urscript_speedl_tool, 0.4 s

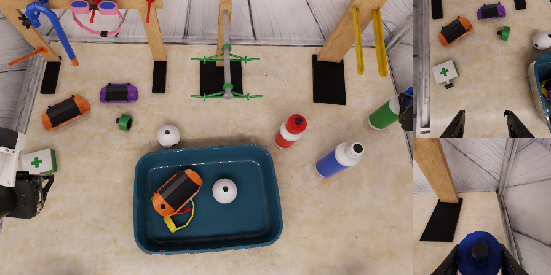R 501 597 315, 4 46 88, 100 4 -7, 46. L -330 529 105, 5 84 54, 99 0 -11, 51. Camera 754, 0 94 34, 100 0 0

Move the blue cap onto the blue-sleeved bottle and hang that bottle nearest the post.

speedl(in_tool([0.006, 0.000, -0.003, -0.01, -0.01, 0.02]), a=5) # right
rq_move(170) # right
speedl(in_tool([0.000, 0.000, 0.000, 0.00, 0.00, 0.00]), a=5) # left
rq_move(115) # left
